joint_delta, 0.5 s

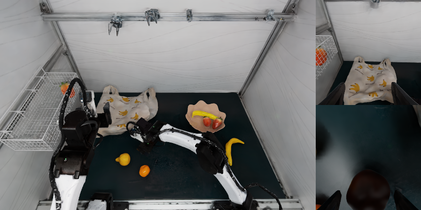R joints 54 134 112 -51 -1 -6, 299 129 46, 15 26 -96, 87 -49 0, 79. L joints -4 48 66 -28 -5 0, 294 297 408, 98 2 -17, 2 -100 0, 71. Camera -128 74 902, 65 -1 -76, -1 -100 1

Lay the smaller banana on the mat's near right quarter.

R353369447434479245499 L500500500499500500500
